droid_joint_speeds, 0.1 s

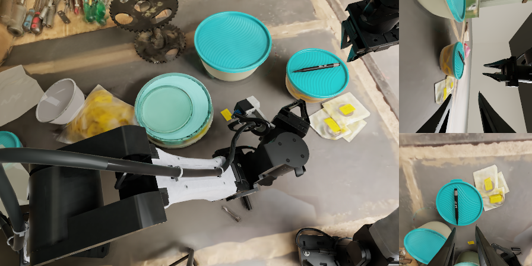R joints 3 116 114 -81 8 80, 416 -308 181, 13 -13 -98, -97 -23 -10, 30. L joints -70 130 73 44 -37 -95, 295 -199 121, 84 -52 -16, 11 -12 99, 43. Camera 56 -3 551, 38 4 -93, 5 -100 -2

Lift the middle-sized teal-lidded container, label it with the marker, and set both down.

[0.00, -0.13, -0.10, 0.04, 0.00, 0.00, 0.67, 0.01, 0.01, 0.01, -0.01, 0.01, 0.00, 0.53]
